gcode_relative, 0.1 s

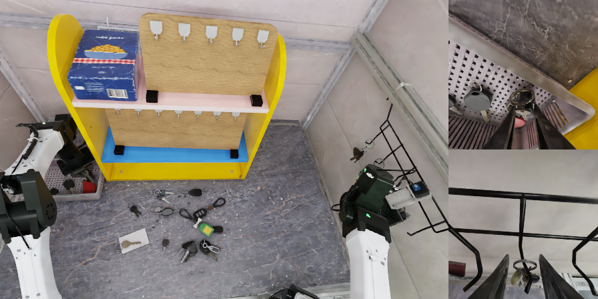R 201 -573 309, 2 -96 -27, -100 -2 2, 46. L 475 350 34, 3 -8 -100, 56 -82 8, 26. Camera 1 2 861, 57 -16 -81, -9 -99 14

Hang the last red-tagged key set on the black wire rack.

T1 G91 G1 X3.8 Y13.9 Z2.3 A0.6 B0.2 C1.1 S46.6
T2 G91 G1 X1.6 Y0.1 Z11.4 A0.3 B-1.6 C0.0 S16.3
